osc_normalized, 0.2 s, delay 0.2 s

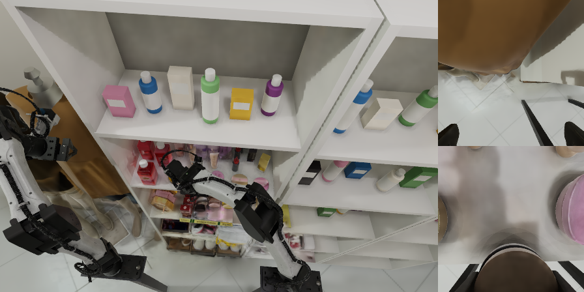R 305 52 404, 37 -3 -93, -3 -100 2, 61. L 278 477 662, 47 -2 -88, -1 -100 2, 94. Camera -110 -46 1315, 57 2 -82, 7 -100 2

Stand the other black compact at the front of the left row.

[0.003, 0.000, 0.001, 0.000, 0.000, 0.000, -0.25, 0.000, 0.000, 0.000, 0.000, 0.000, 0.000, -1.00]
